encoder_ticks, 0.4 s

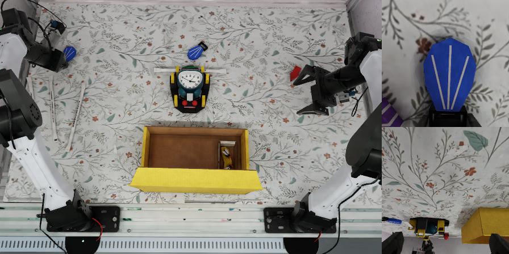R joints -15 112 88 -76 -30 72, 340 -309 101, 0 52 -86, -100 0 0, 91. L joints 19 137 110 -49 13 40, 498 441 15, 31 -13 -94, -38 -93 1, 31. Camera -6 11 867, 31 -1 -95, 1 -100 1
1874,3322,3049,1184,1703,2872,91,2269,3607,3297,1488,2192,2501,31

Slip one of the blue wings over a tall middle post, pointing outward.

1874,3322,3049,1184,1703,2872,91,2172,3536,3264,1421,2129,2260,20
